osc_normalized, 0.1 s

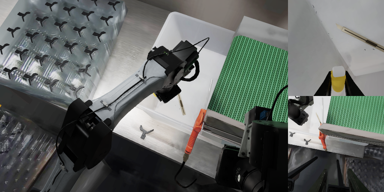R 288 -147 288, 44 5 -90, 16 -99 2, 41. L 469 75 73, 17 11 -98, -49 -85 -18, 25. Camera 151 0 781, 36 15 -92, 38 -93 0

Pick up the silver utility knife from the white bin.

[0.006, 0.053, -0.013, -0.006, 0.008, 0.008, 0.27, 0.000, 0.041, 0.028, -0.006, -0.009, 0.034, 0.58]
